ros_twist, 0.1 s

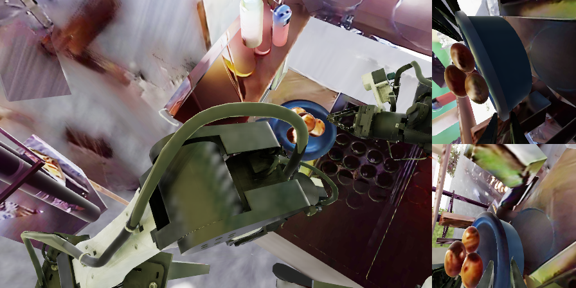R 398 -156 186, 27 86 -44, 31 -51 -80, 17. L 301 -40 188, 87 -10 -48, -43 31 -85, 13. Camera 53 -1 827, 36 14 -92, 17 -98 -9

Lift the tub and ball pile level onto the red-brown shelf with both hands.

right_twist: {linear: {x: -0.004, y: -0.002, z: 0.110}, angular: {x: 0.00, y: 0.00, z: 0.00}}
right_gripper: {position: 0.014}
left_twist: {linear: {x: -0.003, y: -0.004, z: 0.110}, angular: {x: 0.00, y: 0.00, z: 0.00}}
left_gripper: {position: 0.009}
